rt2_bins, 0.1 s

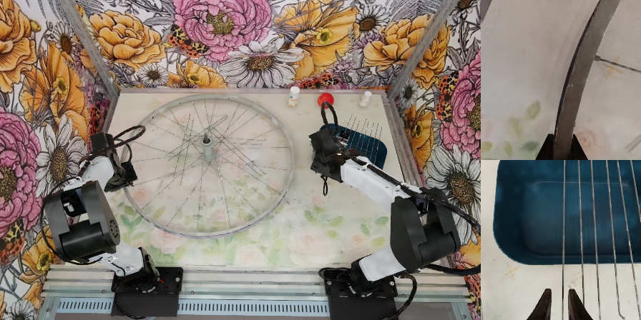R 347 -248 96, 49 -26 -83, -45 -89 2, 17. L 298 428 56, 25 15 -96, 47 -88 -2, 14. Camera -124 29 928, 51 1 -86, 2 -100 -1

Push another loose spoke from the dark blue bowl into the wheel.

0 127 127 123 127 128 127 207 128 128 128 128 128 128 229
